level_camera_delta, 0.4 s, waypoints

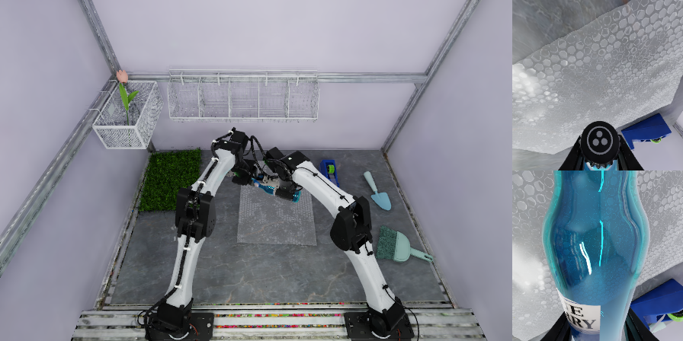R 132 808 547, 13 96 26, 33 -29 90, 50. L -3 802 596, 42 90 13, 34 -29 90, 28. Camera 901, 1 78 63, 100 -1 0

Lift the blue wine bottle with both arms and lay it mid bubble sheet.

R508489501502500497460 L511494504501501494472
